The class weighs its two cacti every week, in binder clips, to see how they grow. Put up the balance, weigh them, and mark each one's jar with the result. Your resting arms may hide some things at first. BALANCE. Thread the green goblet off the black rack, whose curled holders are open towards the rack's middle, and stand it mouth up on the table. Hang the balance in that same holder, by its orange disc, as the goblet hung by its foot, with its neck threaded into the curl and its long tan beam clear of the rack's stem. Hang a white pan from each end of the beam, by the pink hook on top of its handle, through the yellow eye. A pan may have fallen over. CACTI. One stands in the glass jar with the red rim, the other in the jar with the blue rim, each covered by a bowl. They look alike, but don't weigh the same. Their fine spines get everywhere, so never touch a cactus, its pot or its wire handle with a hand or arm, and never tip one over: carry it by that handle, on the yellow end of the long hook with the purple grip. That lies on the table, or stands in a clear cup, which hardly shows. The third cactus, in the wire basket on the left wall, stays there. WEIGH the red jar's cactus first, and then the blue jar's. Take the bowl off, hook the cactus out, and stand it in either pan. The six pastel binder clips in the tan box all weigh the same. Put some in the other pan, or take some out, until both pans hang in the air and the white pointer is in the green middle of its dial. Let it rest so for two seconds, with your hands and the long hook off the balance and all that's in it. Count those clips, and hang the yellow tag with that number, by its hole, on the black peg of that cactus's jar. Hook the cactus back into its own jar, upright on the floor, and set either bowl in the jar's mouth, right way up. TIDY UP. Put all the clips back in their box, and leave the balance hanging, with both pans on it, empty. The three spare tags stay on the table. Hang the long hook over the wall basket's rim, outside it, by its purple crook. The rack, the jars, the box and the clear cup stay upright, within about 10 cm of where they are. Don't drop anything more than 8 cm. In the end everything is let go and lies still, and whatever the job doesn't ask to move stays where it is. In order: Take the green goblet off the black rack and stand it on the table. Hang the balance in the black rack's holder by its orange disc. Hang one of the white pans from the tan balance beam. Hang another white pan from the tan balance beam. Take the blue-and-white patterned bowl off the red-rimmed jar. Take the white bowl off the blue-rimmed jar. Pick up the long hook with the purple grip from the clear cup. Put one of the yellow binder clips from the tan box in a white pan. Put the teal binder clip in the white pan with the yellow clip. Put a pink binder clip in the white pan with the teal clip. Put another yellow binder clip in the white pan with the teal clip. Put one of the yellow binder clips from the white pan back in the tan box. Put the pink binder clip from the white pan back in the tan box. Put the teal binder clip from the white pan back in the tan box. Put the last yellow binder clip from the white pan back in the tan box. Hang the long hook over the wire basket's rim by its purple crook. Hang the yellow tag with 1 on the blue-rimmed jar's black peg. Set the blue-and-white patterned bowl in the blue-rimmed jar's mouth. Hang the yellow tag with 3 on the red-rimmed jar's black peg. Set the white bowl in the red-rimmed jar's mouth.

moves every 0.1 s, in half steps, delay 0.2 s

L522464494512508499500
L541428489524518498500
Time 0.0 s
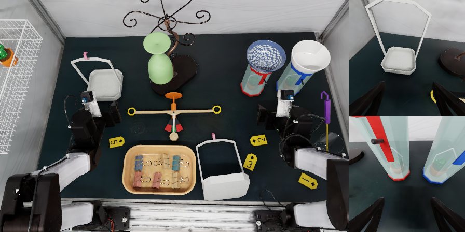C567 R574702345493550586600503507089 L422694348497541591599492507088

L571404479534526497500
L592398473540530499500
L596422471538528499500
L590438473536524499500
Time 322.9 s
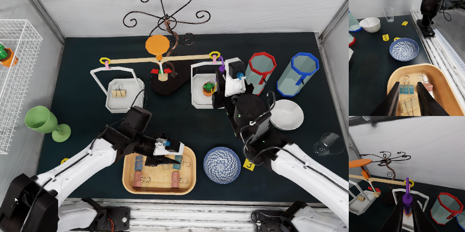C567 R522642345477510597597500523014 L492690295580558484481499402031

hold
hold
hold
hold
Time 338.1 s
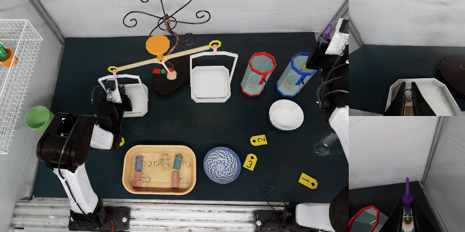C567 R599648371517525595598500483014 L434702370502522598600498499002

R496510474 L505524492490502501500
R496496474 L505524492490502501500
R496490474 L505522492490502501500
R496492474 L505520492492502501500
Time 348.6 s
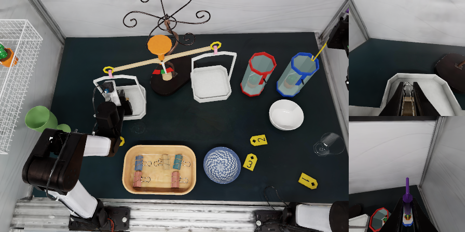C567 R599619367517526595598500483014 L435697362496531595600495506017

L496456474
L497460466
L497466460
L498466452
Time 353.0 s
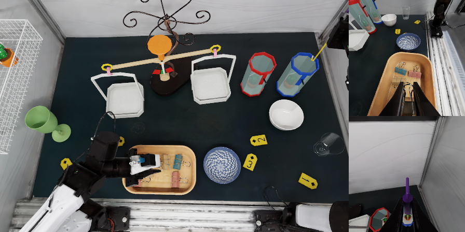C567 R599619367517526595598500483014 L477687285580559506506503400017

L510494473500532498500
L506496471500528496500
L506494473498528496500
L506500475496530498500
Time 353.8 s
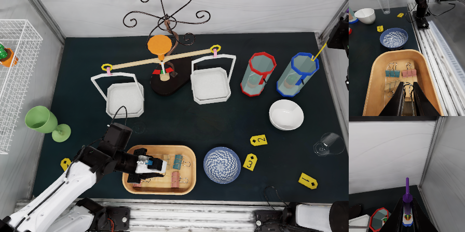C567 R599619367517526595598500483014 L479692283577563486482501402017

L500484478496510494500
L501484480494506494500
L501484482494506494500
L501484482494504494500
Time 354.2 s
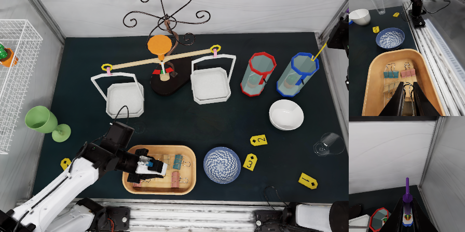C567 R599619367517526595598500483014 L479692283576563484478502403017

L501484486494504496500
L501488490
L502492496
L500496496
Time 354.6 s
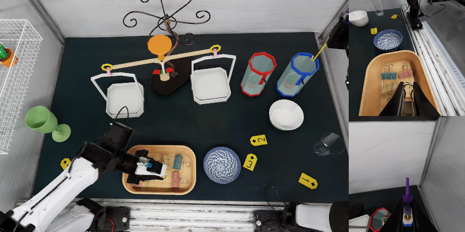C567 R599619367517526595598500483014 L479691281577561481476500403017

hold
hold
hold
hold
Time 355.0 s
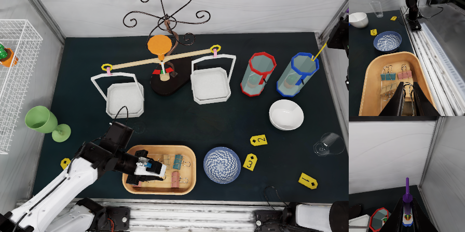C567 R599619367517526595598500483014 L479690280577561480476499403017

hold
L502518500502496500500
L504532498
L506546496500492500500
L506554498498490502500
L506552502500488502500
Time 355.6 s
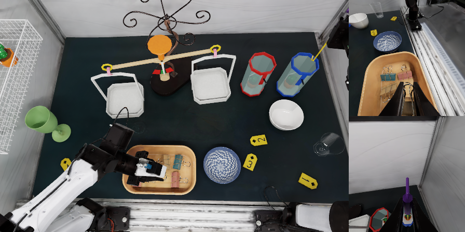C567 R599619367517526595598500483014 L479693279578560481476500403017

L507546508502488502500
L505540510504488502500
L503530512504490504500
L503528510502490504500
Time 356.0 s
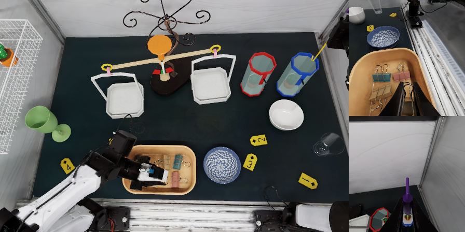C567 R599619367517526595598500483014 L480699278579559482479499402017

L501528510502490504500
L498534506500490504500
L498536504500492506500
L500534504500492506500
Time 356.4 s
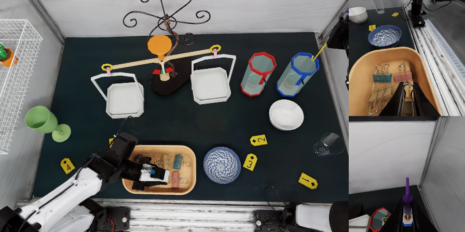C567 R599619367517526595598500483014 L481701278580559485481500402017

L498528506500492506500
L496522506500492504500
L496518506500494504500
L494518504500494506516
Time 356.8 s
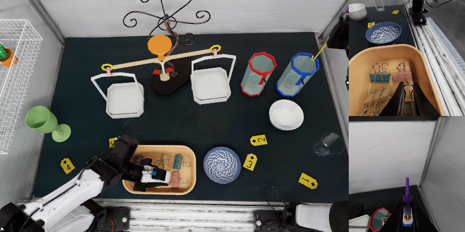C567 R599619367517526595598500483014 L481703278580559486482500402017

L494518504498494506516
L494518502498494506511
L494516502498496506500
L496512500
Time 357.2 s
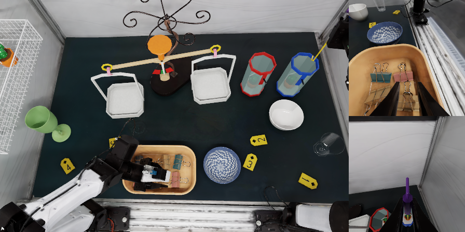C567 R599619367517526595598500483014 L481704279579559487484500401031

L498506502
hold
hold
hold
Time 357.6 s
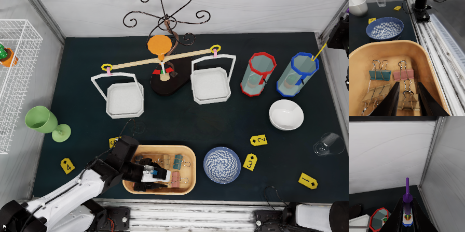C567 R599619367517526595598500483014 L481705279578561488485500401031

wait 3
R478498480500494500490 L488488499
R455498459500486500490 L476478502
R440496442498482500490 L466468503
R417490438500478500490 L474448504
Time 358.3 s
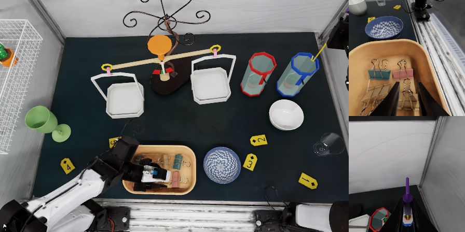C567 R597621365515528595599500484014 L478705279577562488486499401031

R408492445500476500490 L484434499502506494500
R406510451496478500490 L489428493500506494500
R435518467494484500490 L491444491498504494500
R438524471492486501490 L496450496497498492510
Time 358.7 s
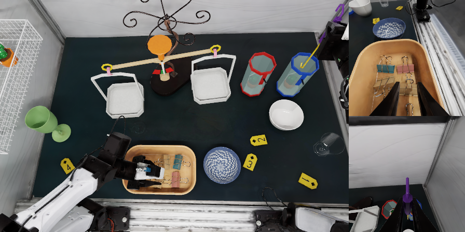C567 R585618358505525597600500495014 L476698281578562490486501401031

R434522469494488500490 L500450502497492488510
R415524464494484500490 L505440514501486484506
R441514468496490500490 L507444514501488484500
R448510470496492502490 L509448519501486482500
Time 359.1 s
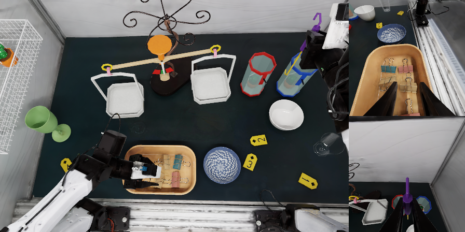C567 R572622355495528596600500505014 L475693281579560493489502401041

R444514470496494502490 L510448525500482478500
R423522466494490502490 L511444533504476474500
R446518472496492502490 L508454525504482478500
R452514474498494502490 L504454526503482480500
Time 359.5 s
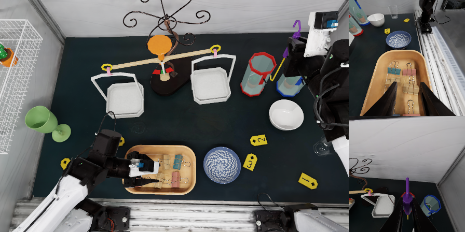C567 R561624352488529595599500513014 L476687284584555501498504400041

R448514472498494502490 L502448530500480478500
R428514469498490504490 L501438534504476476500
R446504476500492504490 L502448524504484480500
R452502477502494504490 L498442524504484480500
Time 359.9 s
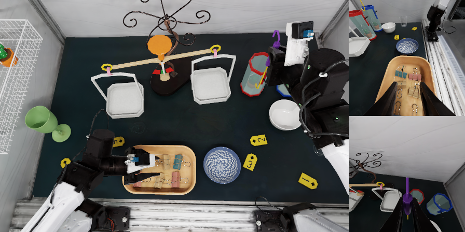C567 R548628348480532593598501521014 L476681289588546512511506401041

R446502476504494504490 L494436531502480478500
R426508469504488504490 L491420537506476475500
R448502476502492504490 L494432529506484479500
R454500477504494504490 L496422532510484477500
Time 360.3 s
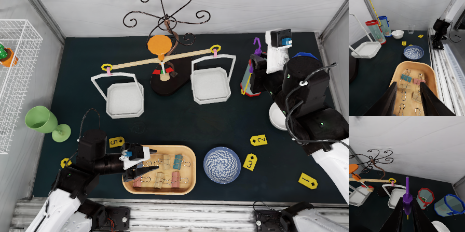C567 R539630345474532591596501527014 L475675292589540521521504402041

R448500478504492506490 L497412538510482477500
R426506471504486506490 L495396546514478475500
R446504478502490504490 L497408536514484479500
R448506480502490504490 L501412542514480479500
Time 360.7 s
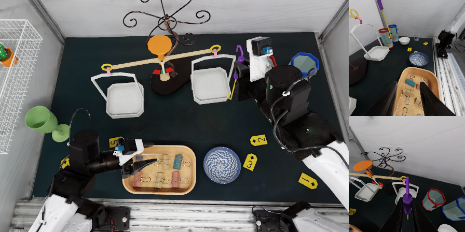C567 R529631341467531589594501535014 L474667296590532529529503404041

R442510480502490504490 L506418548514476479500
R424518474502484502490 L508408556516472477500
R445516482500488502490 L505420544517478481500
R446514480502488502490 L510420547518476479500
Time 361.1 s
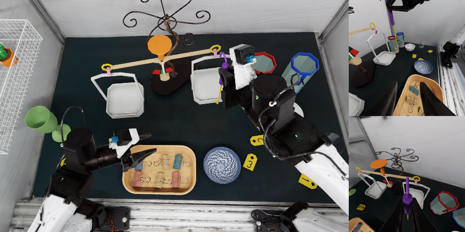C567 R518632337459529586590502543014 L475660301590524537538502408041

R440510476504486504490 L518426551516472479500
R425512467504482504490 L524428554516472477500
R442512476504486502490 L514436547516474479500
R454508481504488502490 L508438548517472481500
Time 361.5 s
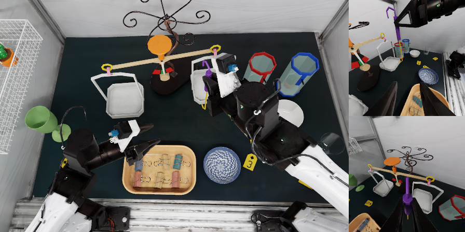C567 R507634332450528582585502552014 L479654307587516546547501411041

R463504483504490502490 L507444542517474481500
R462504481504488502490 L511448535517478481500
R464506481504488500490 L507452534515480483500
R471508484502490498490 L502458530513480485500
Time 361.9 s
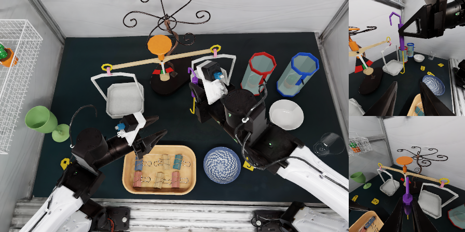C567 R501634330445526580583503556014 L482652311584512553553500415041

R473508486502492498490 L500462524511484487500
R475508486502492498490 L500464522511486487500
R477506488502492500490 L499466520511486489500
R479504488502492500490 L501468518511488489500
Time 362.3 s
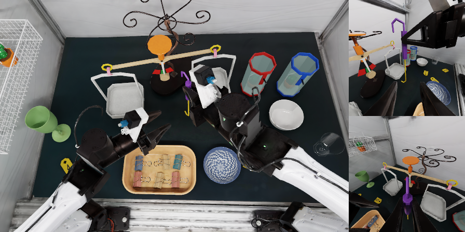C567 R498635328443526578581502559014 L484651314581508558558500419041

R479506488502492500490 L503466516511488489500
R481508487502492498490 L499468514509490489500
R487508491502494498490 L497470510509492491500
R491508493 L493470509509494491500
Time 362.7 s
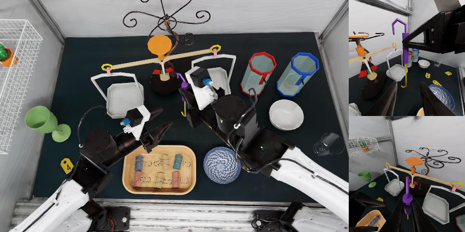C567 R496635327440524577579501561014 L485650316579506561561499421041

R494508494 L494472506510494493500
R494508494 L494474506508494493500
R494508494 L494476506508496493500
R494508494 L496478504508496493500
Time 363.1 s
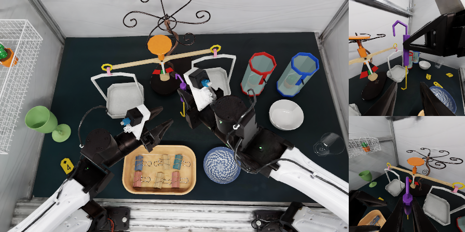C567 R495635327440524576579501562014 L485649316579505562562499421041

R496504496 L496482502506498496500
L498488502
L498496500
hold
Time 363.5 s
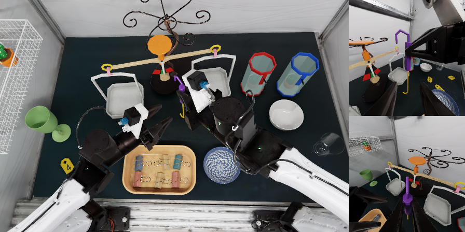C567 R495636326439524576578500563014 L485647317578501563563500422041

hold
L517496513
L534494526500498500500
L547490537
L545482535504496498500
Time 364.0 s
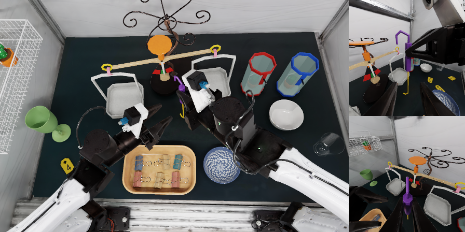C567 R495636326439524576578500563014 L486648318578502563563500422041

L530472528508494495500
L526472522508496495500
L522476520506496496500
L522482520
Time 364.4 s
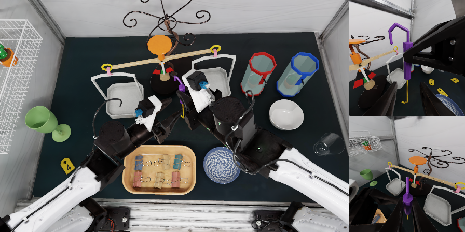C567 R495636326439524576578500563014 L492648323577502564564500423041

L519486515
L517488513
L517486513
L519486515
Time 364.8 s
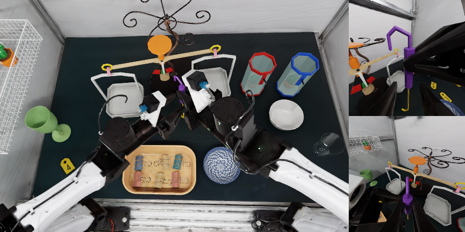C567 R495636326439524576578500563014 L495647325576501565565500424041

L519488513
L515490507
L510490503
L508490501
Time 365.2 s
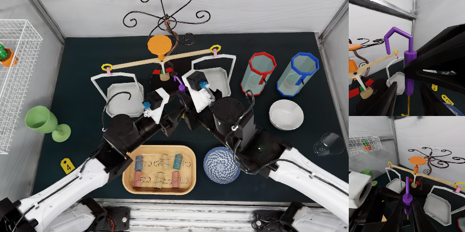C567 R495636326439524576578500563014 L497647327576501565565500424041

L508490501
L508492501
L508492501
L506492502
L502496502
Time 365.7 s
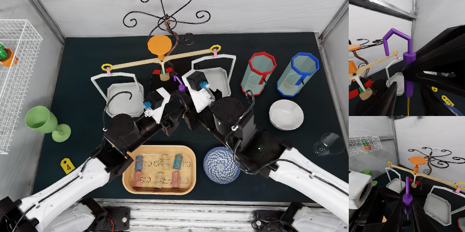C567 R495636326439524576578500563014 L497646327576500565565500424042

hold
hold
hold
hold
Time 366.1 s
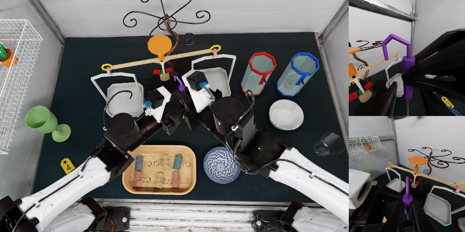C567 R495636326439524576578500563014 L498645327576500565565500424042

hold
L500502500500500500460
L500502500500500500460
L500502500500500500481
L500502500500500500487
L500502500500502500487
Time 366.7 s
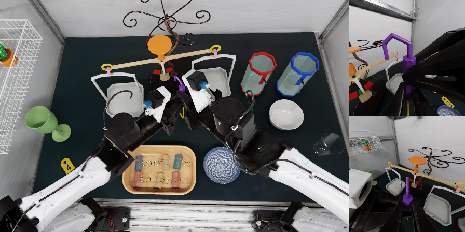C567 R495636326439524576578500563014 L497645327576500565565500424014

L500502500500500500487
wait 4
R500500500500500500521
R500500500500500500521
R500500500500500500517
hold
hold
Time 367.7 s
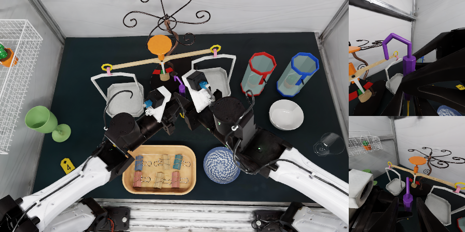C567 R495636326439524576578500563034 L498646327576500565565500424014

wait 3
R516494479
R533488459
R548488444498504502527
R560486441496508504527
R561504457490518507514 L471488494498490498490
R560528475482526507500 L443476492498478494490
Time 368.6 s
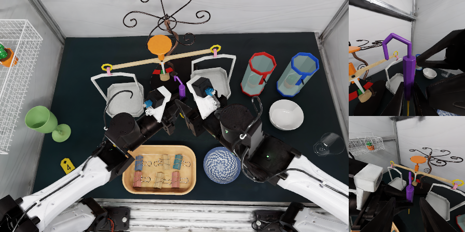C567 R500632318438522576578502563060 L497646327576500565565500424014

R553542488480528505500 L431470491495474492490
R554546492479532508500 L421470496493468492490
R558544492481536511500 L416482506488464495490
R558536492483536513500 L419498512484464497490
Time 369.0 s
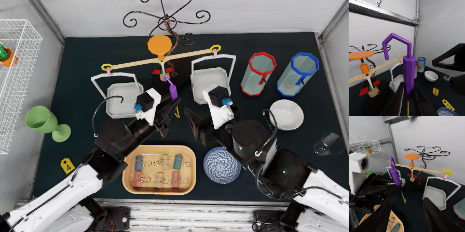C567 R505636316445525579583509555060 L490638324570493571571499430014

R562534493483538513500 L415500516482464497490
R564534493481538515500 L413500521482464497490
R564534491481536513500 L415496520484464497490
R565536489481536513500 L415484520486464497490
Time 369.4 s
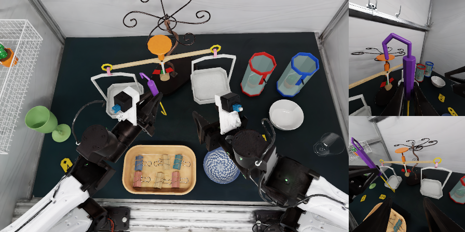C567 R512641314456528585590520539060 L476634326555495584583493445014

R565538489481538513500 L415472520488466495490
R565540487481536511500 L413466522490466495490
R569542487481536511500 L412466525490466495490
R571540485481538511500 L414470524490466495490
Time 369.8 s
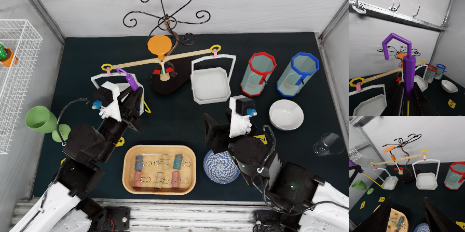C567 R518645313465532588592530526060 L464630329541496591591489459014

R571540485481538511500 L416474526490468495490
R571540483481538511500 L416474526489468493490
R575542482481538509500 L416474530491468493490
R575542480481536509500 L418474532491468493490
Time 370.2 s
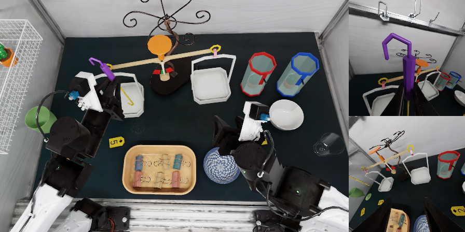C567 R527649311477538590591540506060 L449624334522498597596485478014

R577542478481536509500 L418478536492468495490
R579542478481536507500 L419480538492468495490
R579542478481536507500 L421480538494468494490
R580542476481536507500 L421484540493468492490
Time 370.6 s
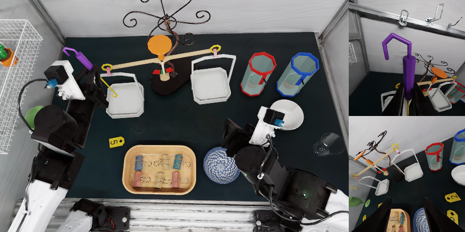C567 R534653308486544589587548490060 L436621340505500600598483495014

R582540476481538507500 L419486544495468492490
R582538476481538507500 L421486544495468492490
R586536476480538505500 L421492548499468492490
R586534474481538507500 L423494550501466492490
